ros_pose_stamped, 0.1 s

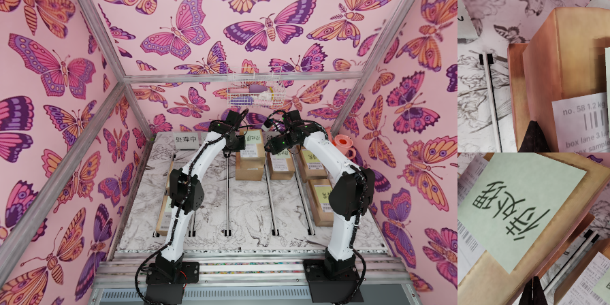R 461 -90 204, 31 56 -77, 63 -73 -27, 0. L 483 34 183, 38 -31 -87, -14 -95 28, 0. Camera -98 80 887, 62 0 -78, -1 -100 -1
right_pose: {position: {x: 0.4614, y: -0.0905, z: 0.2039}, orientation: {x: -0.895, y: -0.290, z: -0.248, w: 0.230}}
right_gripper: {position: 0.0000}
left_pose: {position: {x: 0.4829, y: 0.0335, z: 0.1829}, orientation: {x: 0.967, y: -0.040, z: 0.201, w: 0.152}}
left_gripper: {position: 0.0000}

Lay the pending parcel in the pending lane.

right_pose: {position: {x: 0.4436, y: -0.0737, z: 0.2274}, orientation: {x: -0.874, y: -0.312, z: -0.265, w: 0.263}}
left_pose: {position: {x: 0.4670, y: 0.0095, z: 0.2037}, orientation: {x: 0.959, y: -0.057, z: 0.207, w: 0.183}}
